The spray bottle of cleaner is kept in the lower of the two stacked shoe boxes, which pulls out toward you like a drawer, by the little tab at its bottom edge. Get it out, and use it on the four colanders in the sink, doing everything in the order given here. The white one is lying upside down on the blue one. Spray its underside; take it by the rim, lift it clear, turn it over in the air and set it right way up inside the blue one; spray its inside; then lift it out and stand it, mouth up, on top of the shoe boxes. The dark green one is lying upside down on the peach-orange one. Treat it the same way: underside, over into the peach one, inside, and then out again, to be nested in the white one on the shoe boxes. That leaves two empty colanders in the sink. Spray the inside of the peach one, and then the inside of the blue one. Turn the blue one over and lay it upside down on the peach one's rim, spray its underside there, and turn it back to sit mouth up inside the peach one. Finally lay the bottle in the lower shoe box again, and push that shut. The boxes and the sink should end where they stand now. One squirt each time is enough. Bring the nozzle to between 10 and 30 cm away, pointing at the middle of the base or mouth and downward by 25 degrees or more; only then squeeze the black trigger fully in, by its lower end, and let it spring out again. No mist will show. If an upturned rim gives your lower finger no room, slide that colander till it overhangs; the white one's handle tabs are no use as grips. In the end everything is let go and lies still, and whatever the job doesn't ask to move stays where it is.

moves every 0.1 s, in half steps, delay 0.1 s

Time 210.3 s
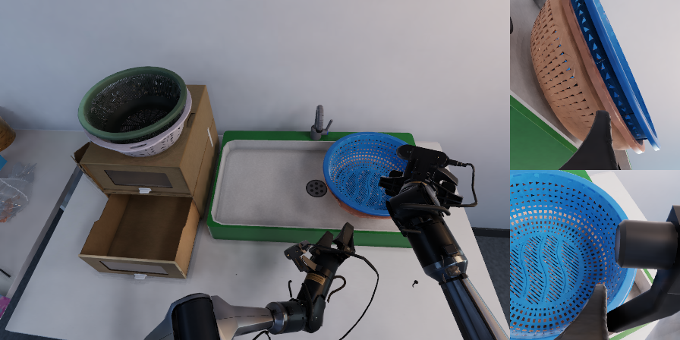C552 R575643346543564563587488452067 L538678337548505588547414480075

R404514501513492533500 L474490484513500529500
R402512503513492535500 L472490484513500529500
R400512503513492535500 L472490484513500531500
R400512503513492535500 L472488484513498531500
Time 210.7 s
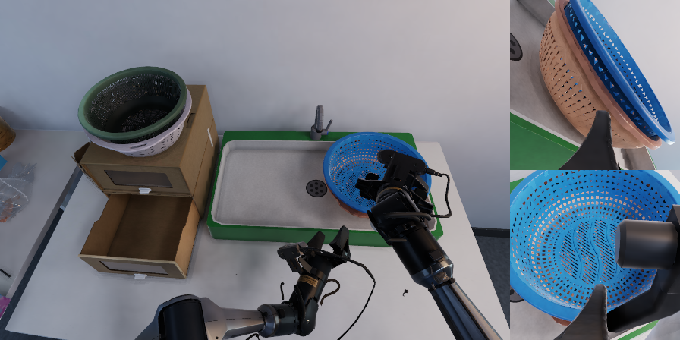C552 R561646347530567568589506454067 L533676336547507588560424474075

R400512501513492535500 L472488484513498531500
R400512501511492535500 L472488484513500529500
R400514501511492535500 L470488485515500529500
R398514503509492535500 L470488485515500529500
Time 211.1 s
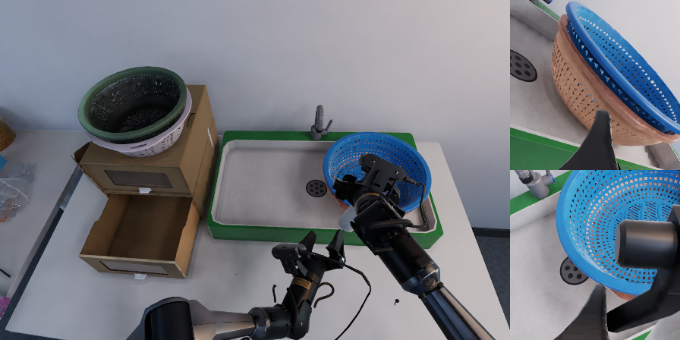C552 R546647347517566573587525458067 L529675334546508588571438468075

R396516503509492535500 L471488487515500531500
R398516501509492533500 L471488487513498529500
R398514499507490535500 L471488487513498529500
R398512501507490534500 L471488487513500531500
